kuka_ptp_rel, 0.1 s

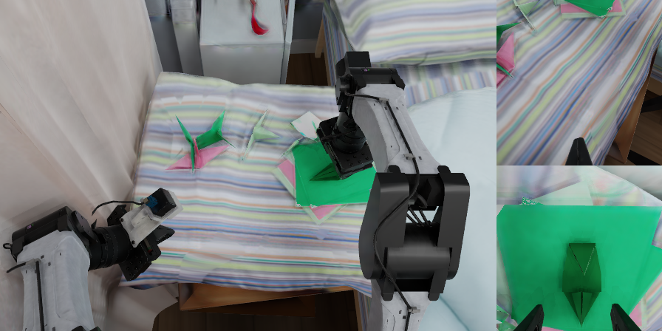R joints -3 128 106 -68 0 69, 433 -163 45, 0 0 -100, -95 -30 0, 59. L joints 28 90 56 -54 45 88, 288 158 96, 34 -62 -71, -87 -49 0, 0. Camera 71 34 793, 44 -3 -90, -5 -100 0

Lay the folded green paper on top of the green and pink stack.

R: PTP_REL {A1 -0.06, A2 -1.48, A3 0.03, A4 -0.80, A5 0.00, A6 -0.02}
R: GRIP(60.5)
